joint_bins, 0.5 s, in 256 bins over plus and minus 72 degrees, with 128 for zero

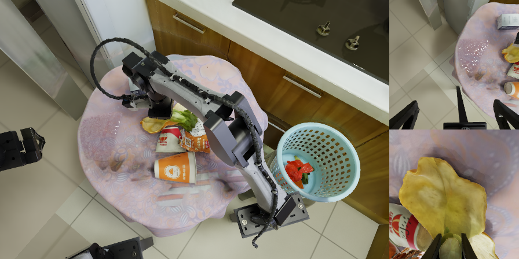R joints 32 133 117 -76 0 -39, 377 -16 62, -3 -2 -100, 95 -32 -2, 24. L joints 13 78 97 -84 6 12, 276 294 300, 45 -1 -89, -1 -100 0, 93. Camera 41 -23 806, 33 -9 -94, -26 -97 0

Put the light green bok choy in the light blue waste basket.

128 128 153 110 128 128 49 128 128 128 128 128 128 255
